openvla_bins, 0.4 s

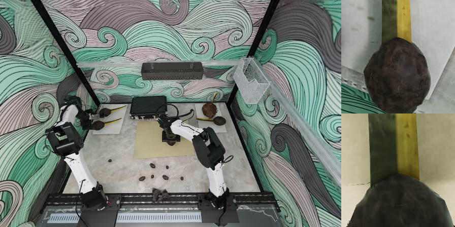R 5 172 932, 2 45 89, 100 -1 -1, 67. L -544 63 978, 2 41 91, 27 88 -40, 93. Camera 880, -1 -65 -76

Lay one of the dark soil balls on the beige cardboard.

128 136 137 128 128 128 172 129 131 145 116 132 127 255
